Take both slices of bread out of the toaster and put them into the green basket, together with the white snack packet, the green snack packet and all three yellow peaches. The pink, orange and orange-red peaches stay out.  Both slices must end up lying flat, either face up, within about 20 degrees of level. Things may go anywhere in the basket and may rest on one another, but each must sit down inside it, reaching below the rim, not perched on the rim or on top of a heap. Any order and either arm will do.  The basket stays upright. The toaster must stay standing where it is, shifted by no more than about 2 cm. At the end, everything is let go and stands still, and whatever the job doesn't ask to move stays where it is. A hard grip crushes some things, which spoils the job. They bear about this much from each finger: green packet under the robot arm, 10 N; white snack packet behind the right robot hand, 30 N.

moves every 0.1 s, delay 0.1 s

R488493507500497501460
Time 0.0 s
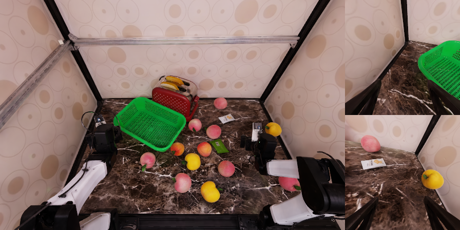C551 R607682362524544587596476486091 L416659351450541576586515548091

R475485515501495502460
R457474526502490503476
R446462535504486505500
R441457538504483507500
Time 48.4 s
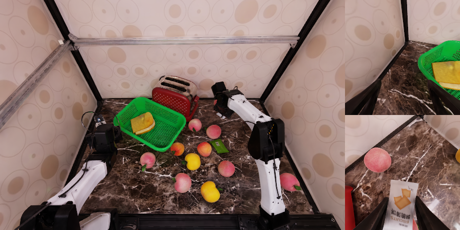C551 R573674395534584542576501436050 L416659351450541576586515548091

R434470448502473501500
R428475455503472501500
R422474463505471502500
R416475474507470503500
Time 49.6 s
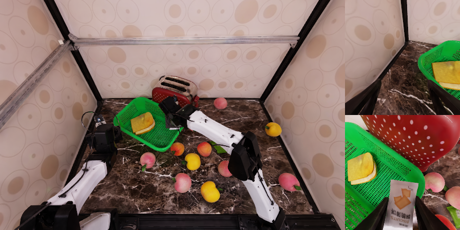C551 R499669374492581558599499515050 L416659351450541576586515548091

R448552523505479502500
R461547522505484503500
R468539523506488505500
R474524523506492506500
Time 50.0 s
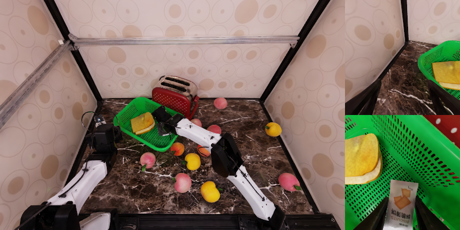C551 R488692378485583555595496532050 L416659351450541576586515548091

R478514521506495507500
R482500517506496507500
R487497511504497506500
R490497507503497504500
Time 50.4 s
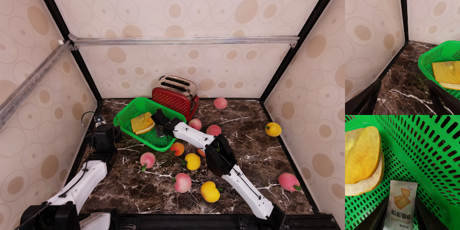C551 R484698382481580556593497535049 L416659351450541576586515548091

R491497505502498504500
R492497504502498503500
R492497504502498503500
R492497504502498503500
R492497504502498503500
R492497504502498503500
R492497504502498503500
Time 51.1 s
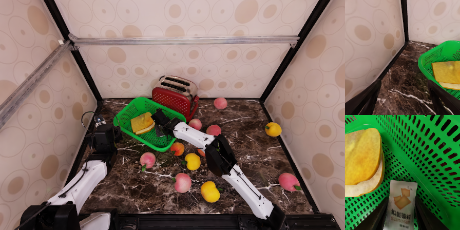C551 R483698383480580557593498536049 L416659351450541576586515548091

R492497504502498503500
R494497503502499502500
R496498502
R498497502
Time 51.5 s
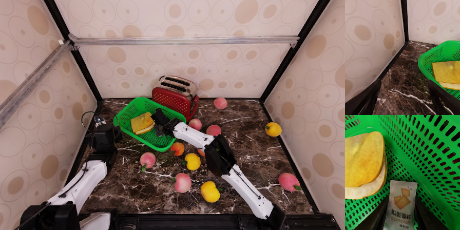C551 R482698384478579558593499537049 L416659351450541576586515548091

R499498502
R499498501
R499498501
R499498501
R500498501
R500498501
R499498501
R499498501
R499498501
R500498501
R500498501
R500498501500500501526
R500498501500500501526
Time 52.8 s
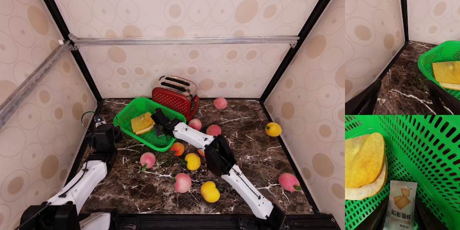C551 R482698384478579558593499537054 L416659351450541576586515548091

R499498500500500501515
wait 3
R502488495
R504476490
R508457481
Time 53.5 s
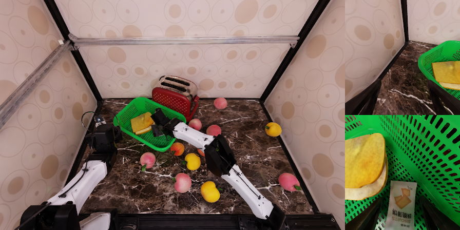C551 R481699384478579558593499537074 L416659351450541576586515548091

R512436475499500500500
R514413469500500500500
R514398464500500500500
R524400460498501498500
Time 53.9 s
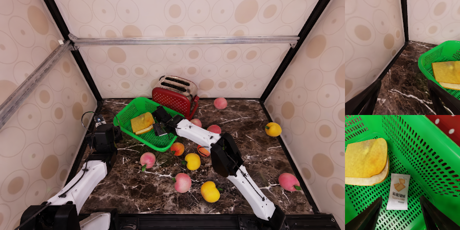C551 R485685378478580556592498538074 L416659351450541576586515548091

R535408459495501496500
R558434473494502494500
R576455485493502493500
R590484490492501494500
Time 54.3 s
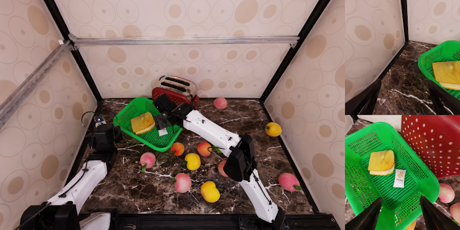C551 R492660369478581554592498539074 L416659351450541576586515548091

R595502497492501494500
R589510488493499496500
R577505481496496500500
R570500471497495502500
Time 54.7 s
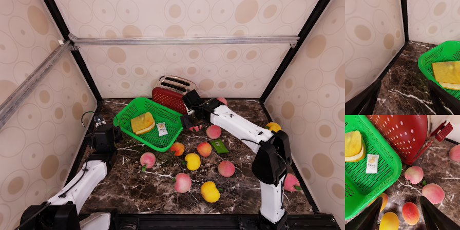C551 R526664368489589545594495534074 L416659351450541576586515548091

R567494468499494503500
R566499469500495504500
R566509468500495503500
R557527473499495503500
